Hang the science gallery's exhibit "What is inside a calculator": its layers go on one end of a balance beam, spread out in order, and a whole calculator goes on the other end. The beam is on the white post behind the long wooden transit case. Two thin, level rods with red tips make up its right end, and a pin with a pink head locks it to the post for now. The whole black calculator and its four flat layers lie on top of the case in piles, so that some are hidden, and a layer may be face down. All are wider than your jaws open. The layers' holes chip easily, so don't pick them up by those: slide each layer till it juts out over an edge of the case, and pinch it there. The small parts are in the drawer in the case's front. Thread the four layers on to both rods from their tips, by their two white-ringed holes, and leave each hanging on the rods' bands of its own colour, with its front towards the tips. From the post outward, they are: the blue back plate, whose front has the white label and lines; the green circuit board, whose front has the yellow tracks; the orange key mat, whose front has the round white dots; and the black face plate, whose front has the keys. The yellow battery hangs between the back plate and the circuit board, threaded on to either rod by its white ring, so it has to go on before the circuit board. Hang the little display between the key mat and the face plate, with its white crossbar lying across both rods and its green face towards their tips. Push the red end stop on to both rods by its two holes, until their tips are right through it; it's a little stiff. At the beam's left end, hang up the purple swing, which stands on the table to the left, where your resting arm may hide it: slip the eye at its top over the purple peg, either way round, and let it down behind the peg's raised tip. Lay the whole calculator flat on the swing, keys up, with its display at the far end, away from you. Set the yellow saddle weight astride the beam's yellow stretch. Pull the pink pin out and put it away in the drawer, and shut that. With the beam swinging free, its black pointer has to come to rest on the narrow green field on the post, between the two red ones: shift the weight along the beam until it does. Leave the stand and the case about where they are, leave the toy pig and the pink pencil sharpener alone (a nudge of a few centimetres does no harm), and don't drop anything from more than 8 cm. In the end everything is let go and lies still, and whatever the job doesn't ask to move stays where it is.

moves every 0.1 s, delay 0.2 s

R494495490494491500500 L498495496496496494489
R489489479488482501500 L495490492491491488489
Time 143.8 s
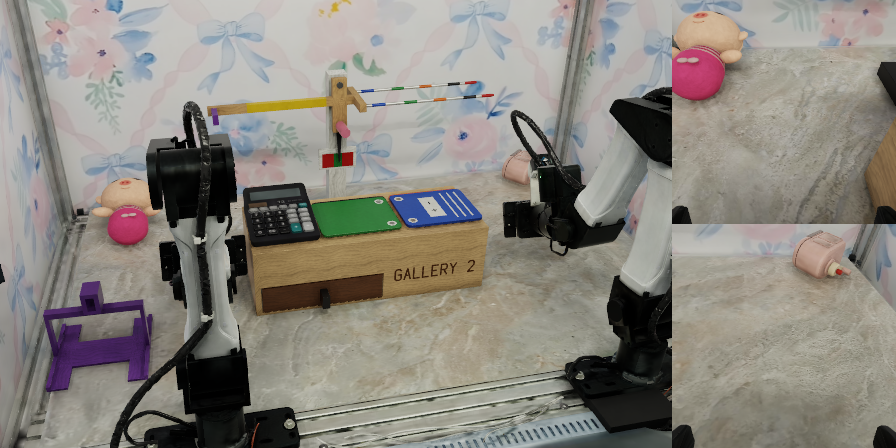C529 R595653538505538592599490499092 L441655503474534590597506525093

R488473473488477503500 L493473492492488485482
R488466471488476503500 L492462495493486484488
R487469469487477502500 L491465492491485482480
R485472466485477502500 L491471488489484480486
R482478461486480501500 L495472486487481477477
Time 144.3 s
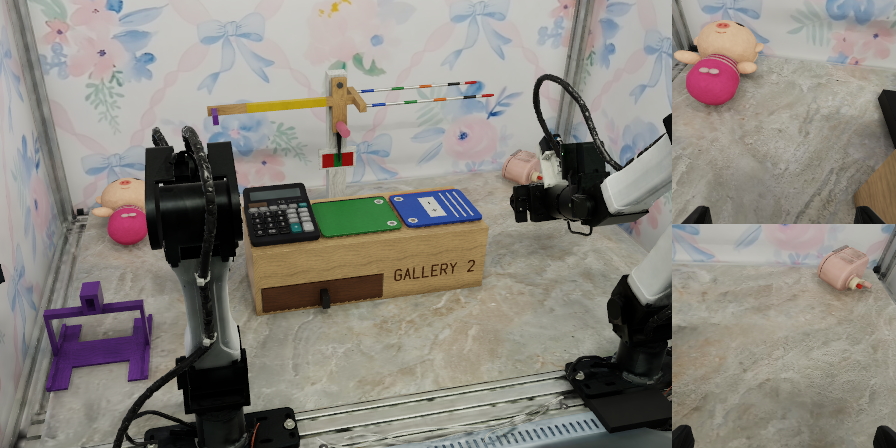C529 R594640532488542590598494516092 L439642502470539587594494534068

R478481459486483500500 L499469485487478476484
R472490457489489500500 L506475488489479477485
R469494459491494499500 L509484488490480479493
R465501459494498499500 L512498488490480479492
R467503463495502499500 L515504490489479479495
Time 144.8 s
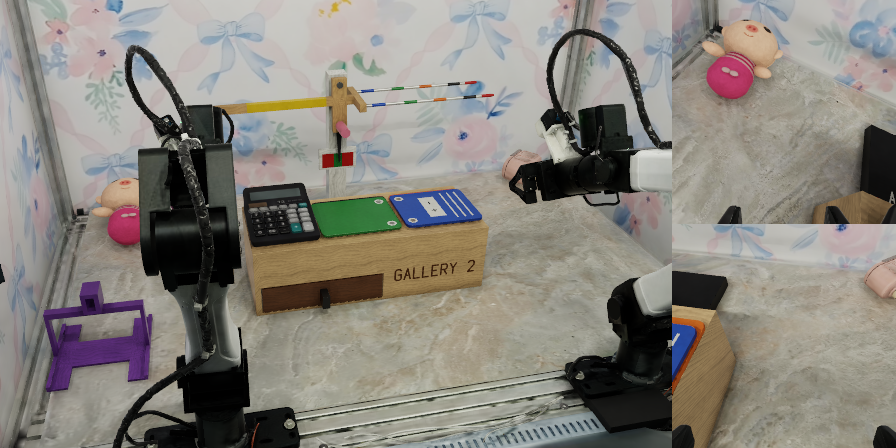C529 R586627519469549581593498537092 L440625503466553578581475553039

R469503466497504499500 L519503493490479479492
R472505468497505499500 L521500494492478479494
R472504469498506500500 L521499494493477479492
R470502470499506502500 L522500494492477479495
R465501470499507503500 L522500494492477478493
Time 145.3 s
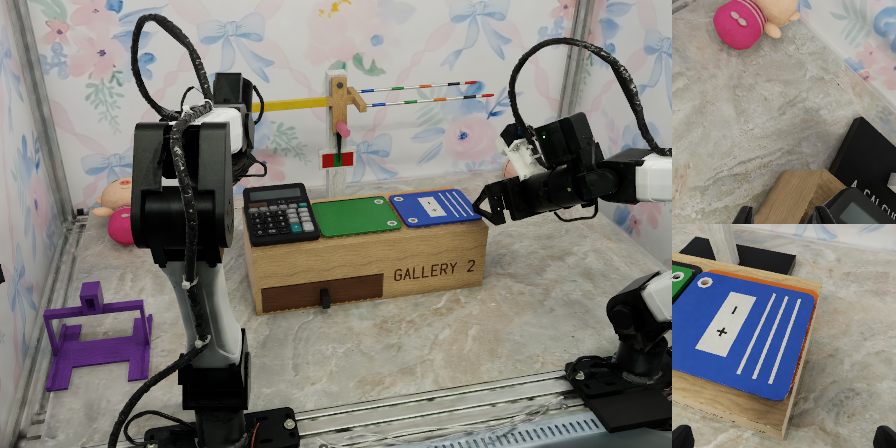C529 R567629501460554574588499548092 L449623503467569565560463570027

R460501471499508504500 L523500495492477478495
R454502474501510505500 L524500494492477478492
R452503477502511507500 L526500494491478478494
R451507483504514508488 L528501494491479477493
R451507487505516510488 L529501494491479477495
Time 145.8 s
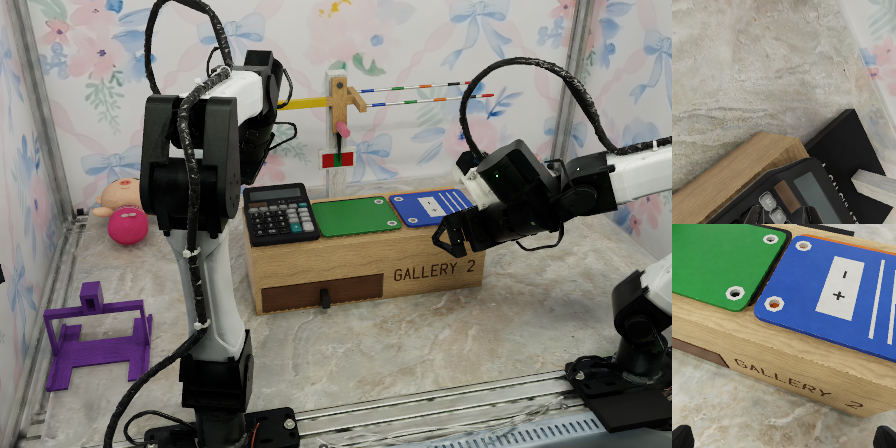C529 R547635485458559569585498552092 L460621506473581552530456584016

R450509492506518511484 L529501494490479477495
R451512494507518511490 L530501495490480477500
R453515495508519509486 L528499498491482479492
R455518495508519507491 L527498500492485482494
R456519495508518506486 L518499498494490488500
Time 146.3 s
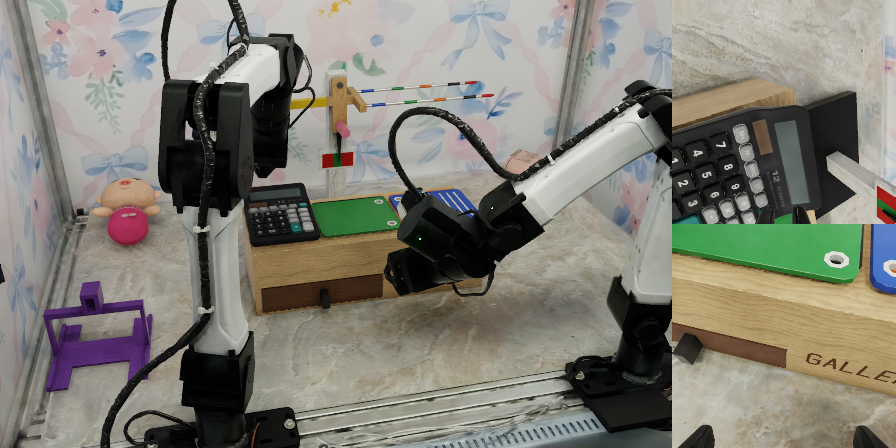C529 R526647476467557575591497542069 L471620509486590542497457590003

R460521495508518503491 L510501494495494493500
R459521494508515502487 L504503490495496497500
R456521493508513501492 L502502491496498498500
R475512496507509500500 L501501493496499499500
R494503500506506498500 L501501493497500500500
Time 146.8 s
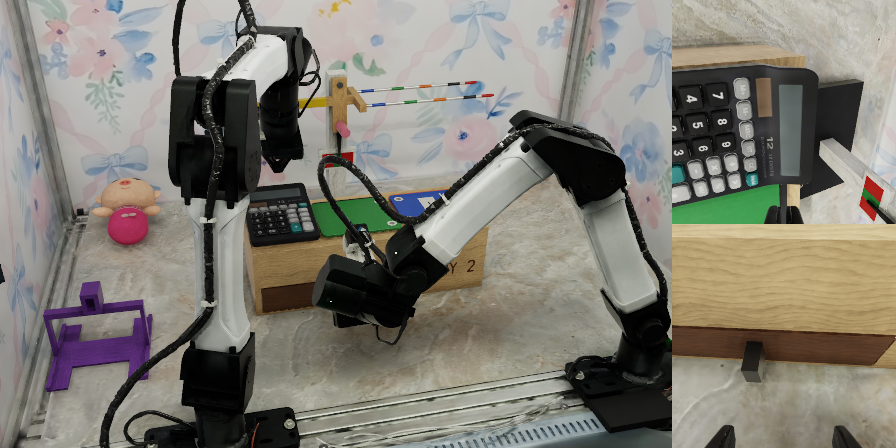C529 R503658472477552583597502525048 L476619511493592538482461590000

R511497504506504496500 L501500495
R510494505506503497500 L501500497
R507494504506502497500
R507494504506502497500
R505495503505501497500
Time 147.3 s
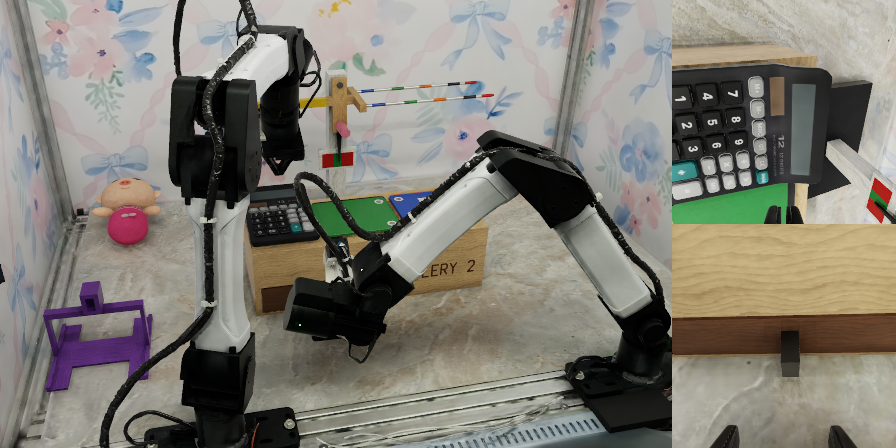C529 R498661470481550584598503520046 L477619509493593536482464591000

R503497502503501498500
hold
hold
R498500499
R498501499
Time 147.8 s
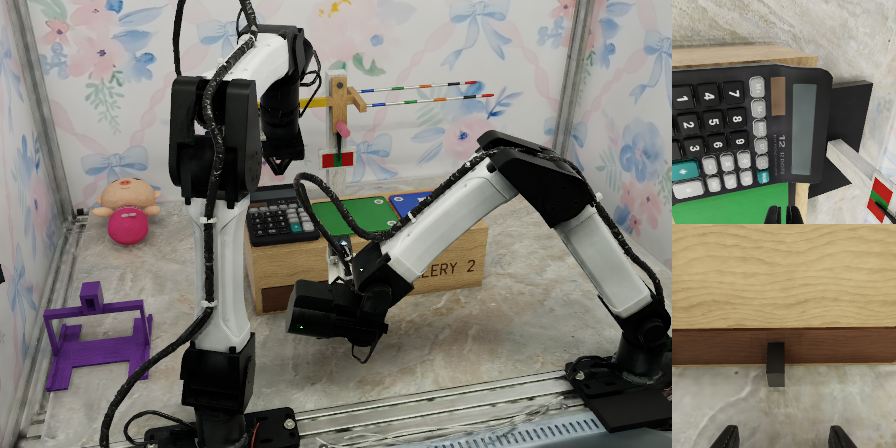C529 R500660472483546587598500519046 L477619509493593535482464591000

R499502499
R500503499
R500503499
R500503499
R500503500
hold
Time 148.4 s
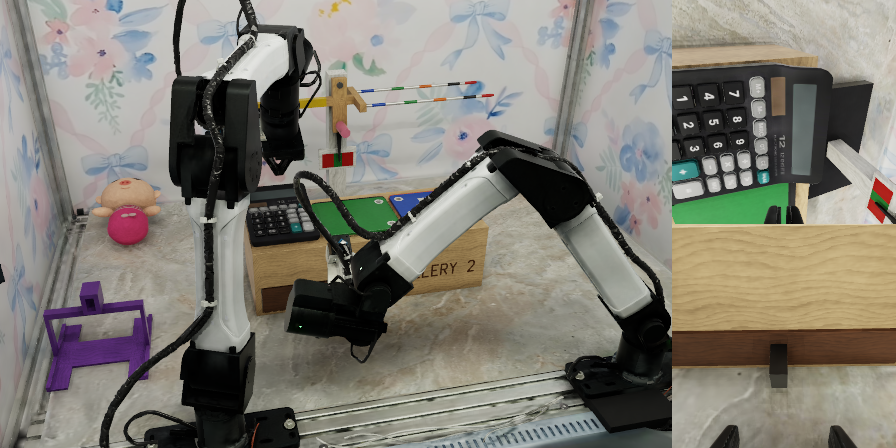C529 R499659471483546587598500519046 L477619509493593535482464592000

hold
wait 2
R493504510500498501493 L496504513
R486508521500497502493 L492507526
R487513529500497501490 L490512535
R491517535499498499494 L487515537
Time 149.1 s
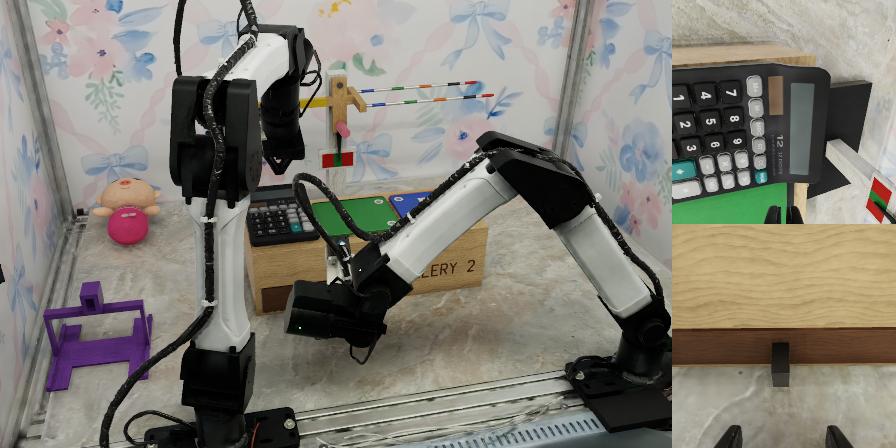C529 R498660472482546587598501520041 L477619511493593536482464591000

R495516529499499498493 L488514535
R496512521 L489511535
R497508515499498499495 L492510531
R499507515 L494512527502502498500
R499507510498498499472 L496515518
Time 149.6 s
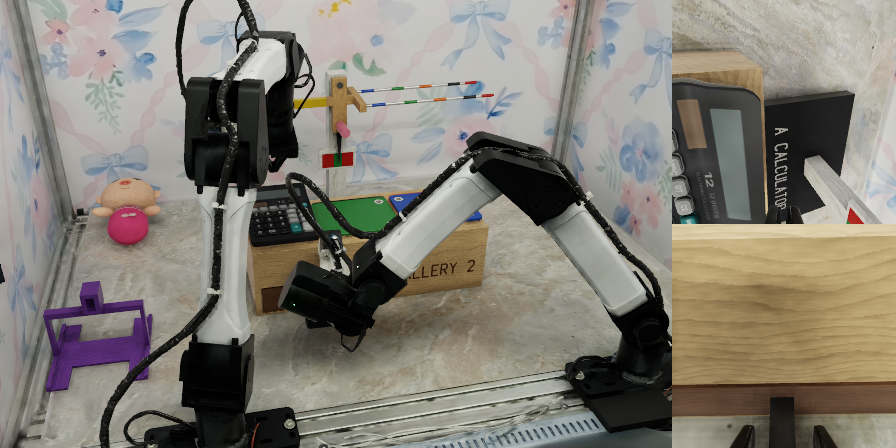C529 R496664483483545588598501519029 L473625526492593535481464591000

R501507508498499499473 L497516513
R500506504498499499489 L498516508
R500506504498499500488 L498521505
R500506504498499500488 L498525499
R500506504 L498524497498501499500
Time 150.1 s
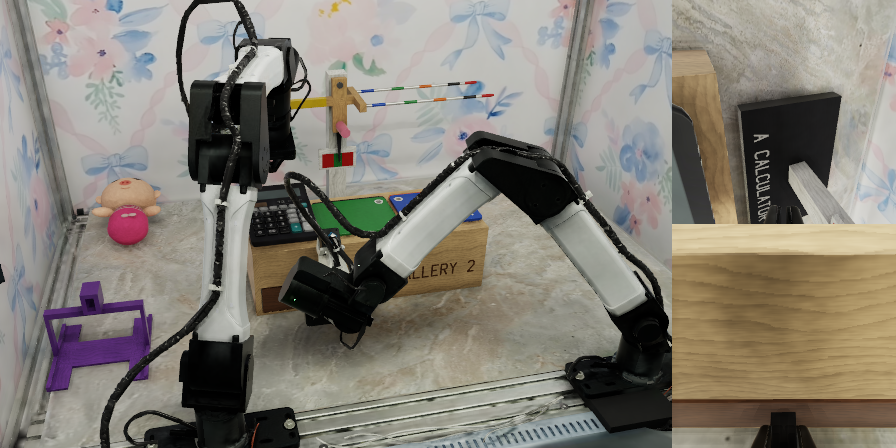C529 R495664485482545588598500520013 L472629532492592538481462590000

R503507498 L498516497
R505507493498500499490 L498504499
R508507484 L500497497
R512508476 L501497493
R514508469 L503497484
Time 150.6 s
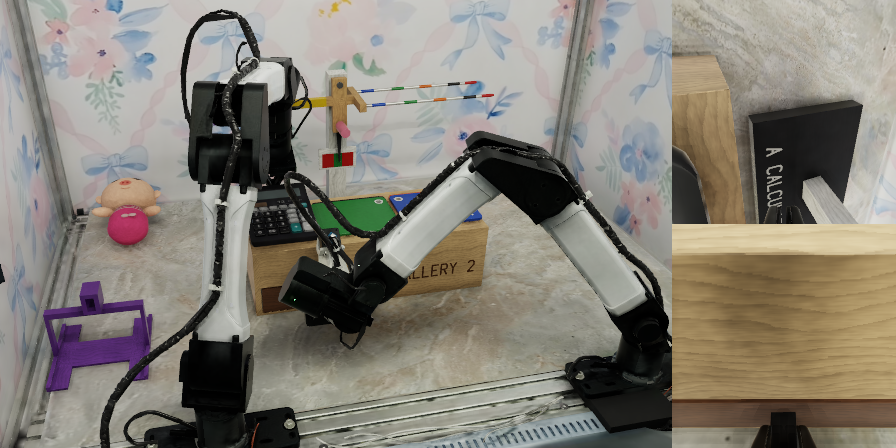C529 R495664485482545588598500520013 L472637532492593535481464591000

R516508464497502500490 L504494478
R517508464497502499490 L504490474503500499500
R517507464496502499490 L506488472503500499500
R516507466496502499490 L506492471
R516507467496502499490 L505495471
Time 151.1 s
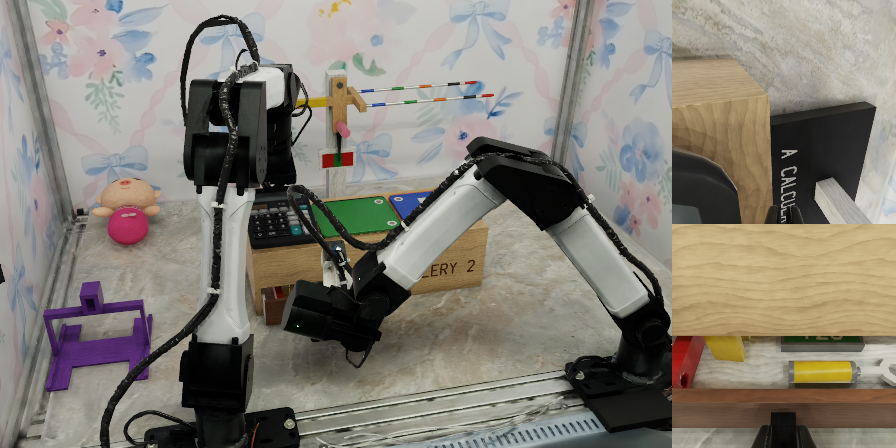C529 R498664474482544588598500520013 L472638526493593535481464592000

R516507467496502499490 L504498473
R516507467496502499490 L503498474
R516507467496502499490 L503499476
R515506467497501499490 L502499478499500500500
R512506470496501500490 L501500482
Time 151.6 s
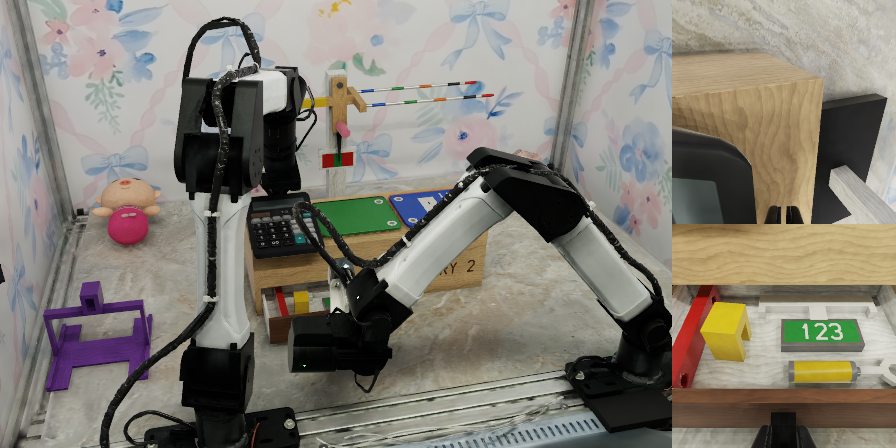C529 R500664462482544588598500520013 L475637518493593537482463591000

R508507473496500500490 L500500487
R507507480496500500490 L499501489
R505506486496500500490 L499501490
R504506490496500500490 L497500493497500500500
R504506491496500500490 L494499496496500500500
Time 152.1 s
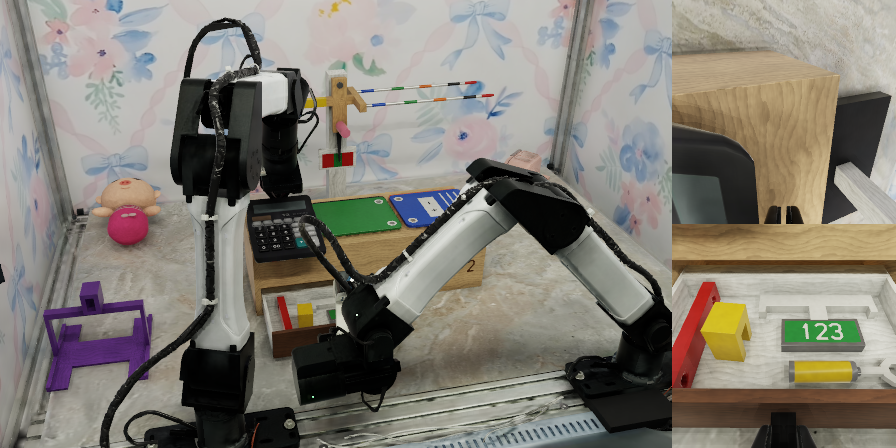C529 R502664455482544588598500520013 L475636515493593537482462591000

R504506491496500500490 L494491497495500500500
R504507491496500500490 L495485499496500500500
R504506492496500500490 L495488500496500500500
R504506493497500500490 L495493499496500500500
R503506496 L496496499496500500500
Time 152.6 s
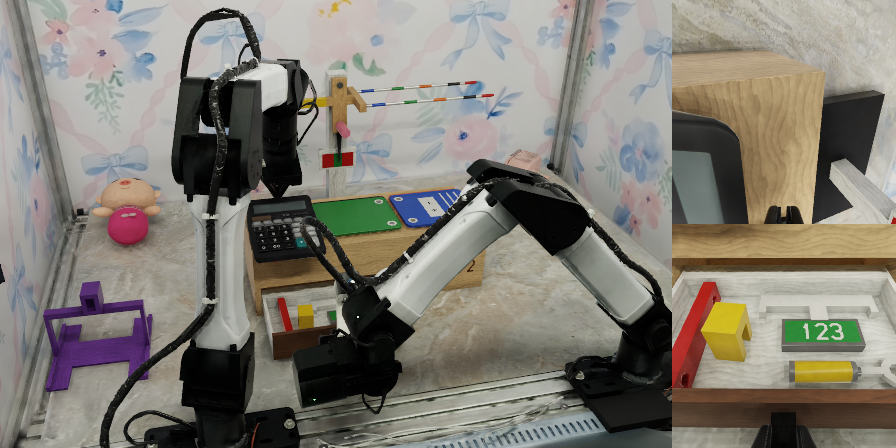C529 R502664454481544588598500521013 L475632516493593537482463591000

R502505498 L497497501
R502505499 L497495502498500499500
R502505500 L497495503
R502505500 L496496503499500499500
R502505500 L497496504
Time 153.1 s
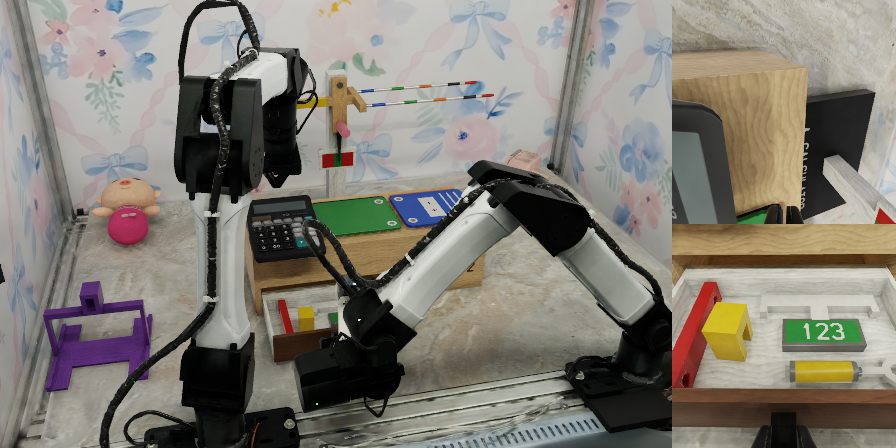C529 R503664453481544588598501521013 L475629517492593536481463591000

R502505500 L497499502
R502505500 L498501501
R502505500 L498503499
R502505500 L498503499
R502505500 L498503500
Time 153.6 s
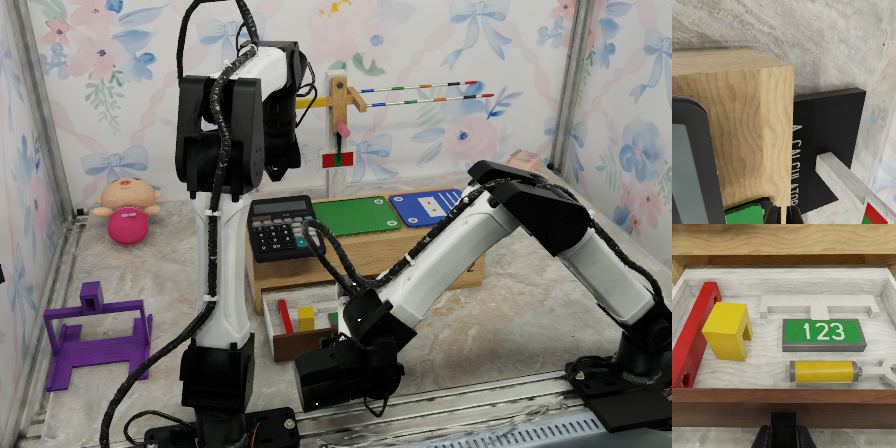C529 R503664453481544588598501521013 L474626518492593537481463591000

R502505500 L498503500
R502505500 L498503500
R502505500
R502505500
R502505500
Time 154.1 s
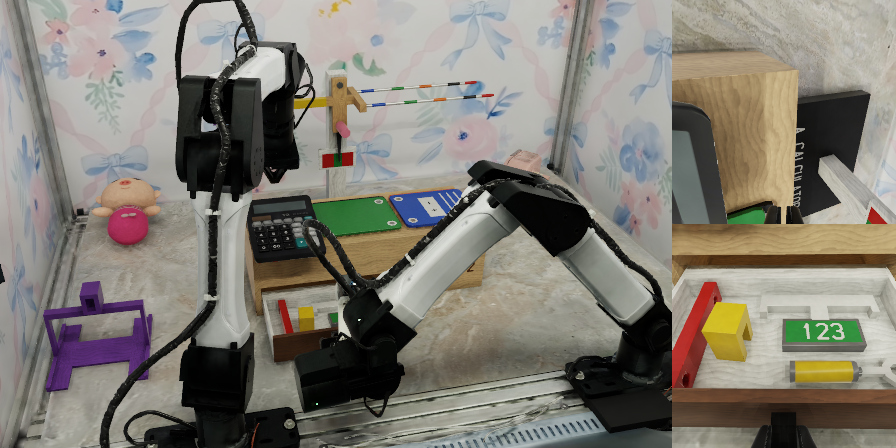C529 R503664453481544588598501521013 L474627518493593535481464591000

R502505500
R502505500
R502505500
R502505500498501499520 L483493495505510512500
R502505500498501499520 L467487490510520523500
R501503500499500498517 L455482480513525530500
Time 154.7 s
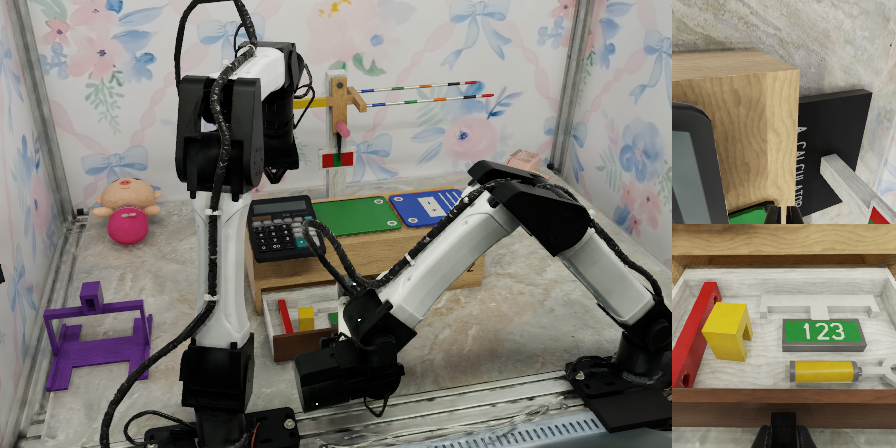C529 R503664452481545587598501521014 L474627518493593535482464592000

R498492506505499499500 L451471477516527532500
R497470505507499500500 L454466478517527531500
R499454501507499500500 L457471478516526531500
R500444504505494496500 L459480474514526530500
R500436508503488494500 L461485469513526530500
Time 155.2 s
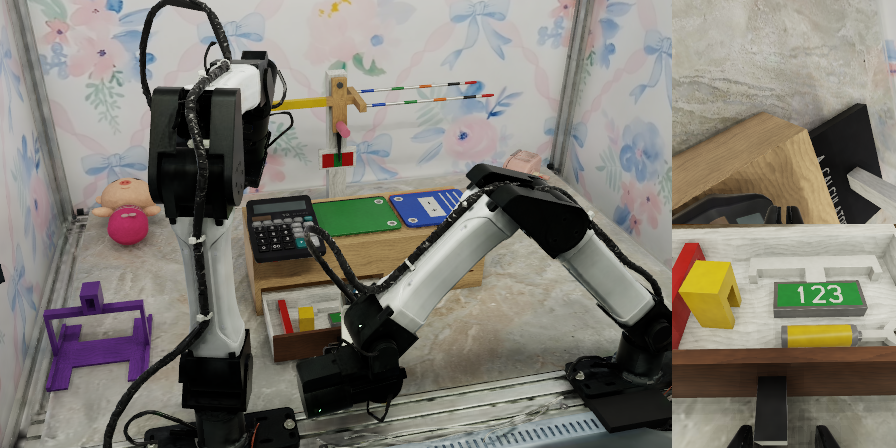C529 R505669450484552584598500519032 L459625506480586547521456588000

R507436518501483491500 L464487464513526528500
R512442526500480488500 L469489462513527526500
R516451532500478484500 L474492460512528525500
R516456534500477482500 L477495459511529524500
R516458531500476481500 L481496463510527523500
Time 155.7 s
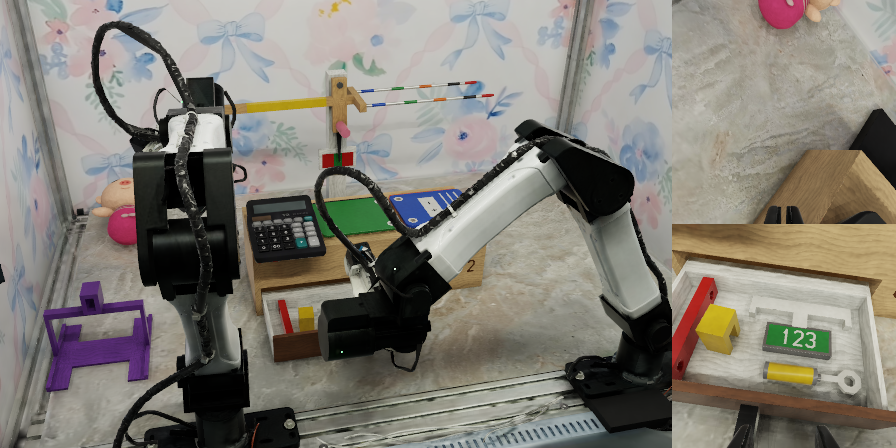C529 R509654452478556580595492532032 L444624489472574561553459574000

R517459530499475481500 L485496469510525521500
R517460531499474481500 L491497475509525520500
R518463532499474482500 L493497478509524519500
R518466532499474482500 L495496481509523518500
R518470532499474482500 L496496483509523517500
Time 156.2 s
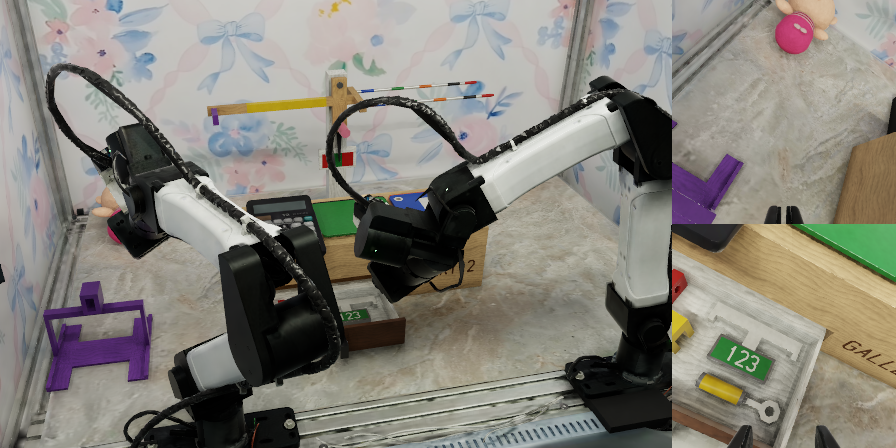C529 R519641467474568568577472557032 L430625467469561573576469558000

R519474532499474482494 L498497484509523516514
R519475533499474483494 L498500483510523516506
R517475534499474484492 L496505483510524519507
R515472535499474485495 L492509483510524521500
R513470535499474486493 L491518486509524523524
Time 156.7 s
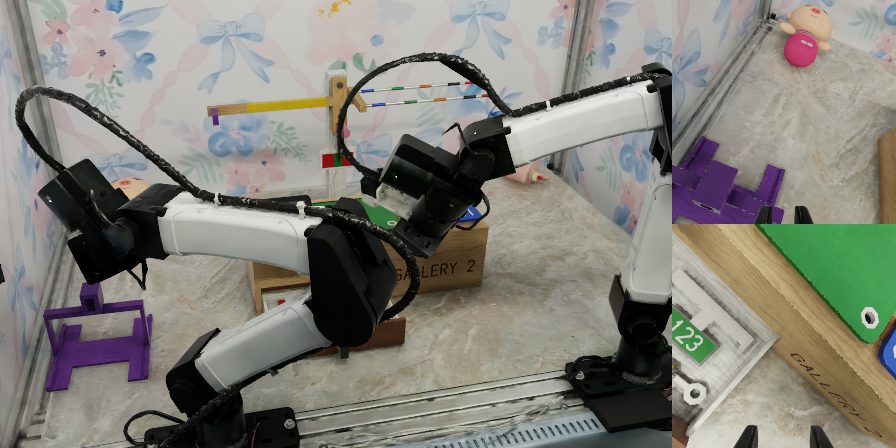C529 R528636480476579556553462576026 L421626455469551580586479546007

R514471535499474486495 L490524488508523525522
R516475535499474485493 L491532490508520522532
R518480536498474483495 L490536490507517519521
R519484536498474481494 L496521496506513516511
R520483536498474481500 L501506501505509515500
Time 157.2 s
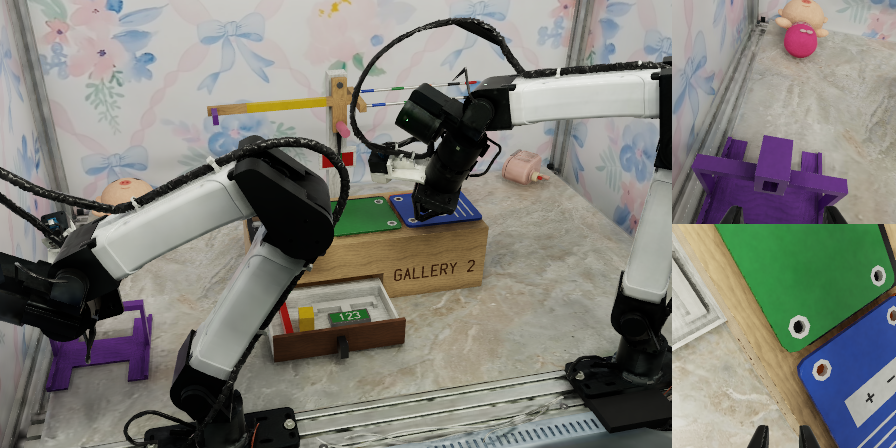C529 R534630493478586545528461588016 L413637447477543587594489531038

R521482535498474482500 L504491505505506514500
R523482534497474482500 L504491505505504510500
R520481539499478484491 L505493505505503506500
R516480543500482487491 L505493504505502504500
R511484529501487491500 L504495504504502502500
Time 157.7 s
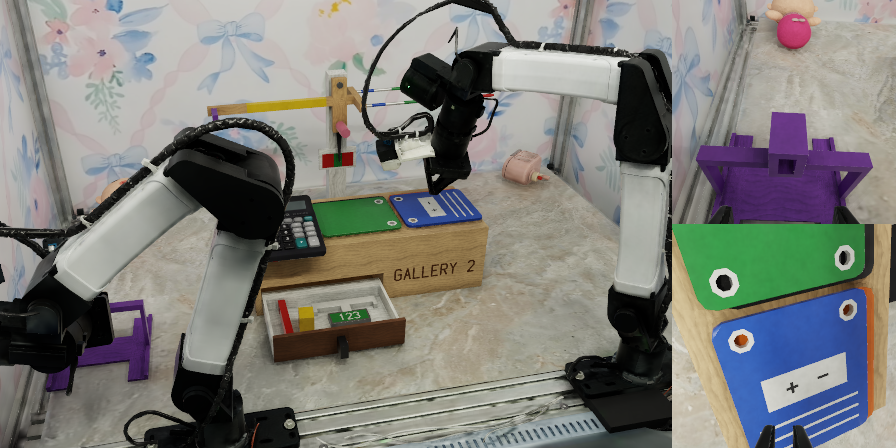C529 R541626511489593534495465594005 L410644445481540590598498521049

R508488514501491494500 L503496502503501501500
R507491501501493496500 L502499501
R504490500502495498500
R502489503503497500500
R501489504503497500500
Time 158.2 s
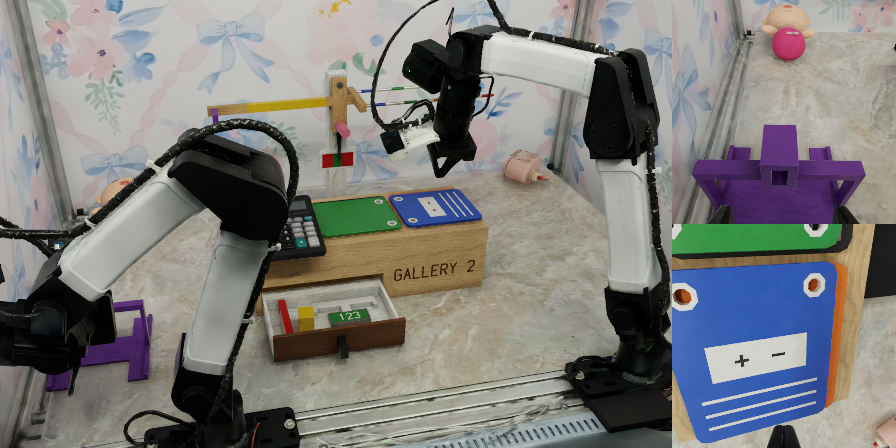C529 R545624519494595531482469593000 L411643446482535592598500519049

R501490504503498501500
R501492504503499501500
R501496502
R501497501
R501496501
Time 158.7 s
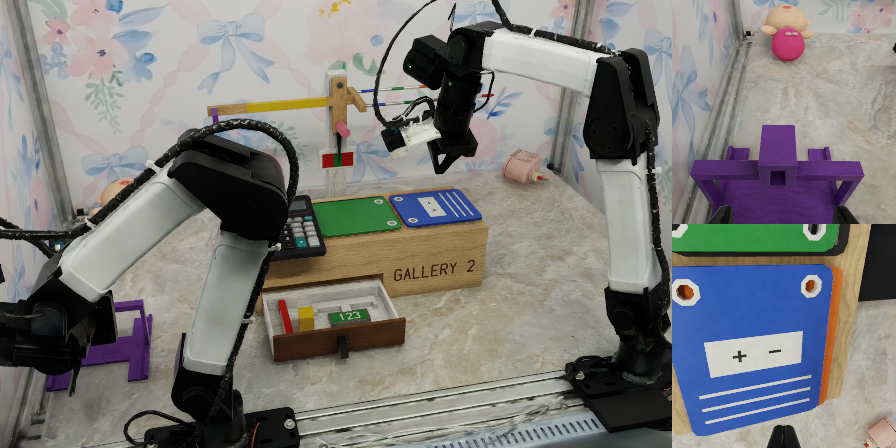C529 R545623519493595532479468592000 L411643446482535592598500519049

R501497501
R500497501
R500497500
R501497500
hold
hold
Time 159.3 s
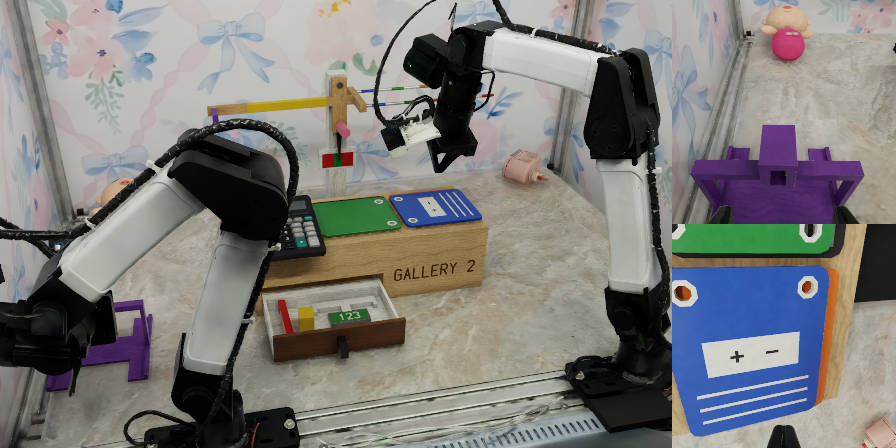C529 R544622520492594533479467592000 L411643446482535592598500519049

R500502499
R500503500
R500503500
R500502500
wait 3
R495509512 L492505509500498500500
R490516524501500500500 L485509517500497501500
R489517524 L485509517499497501500
R487522531 L482506518499497502500
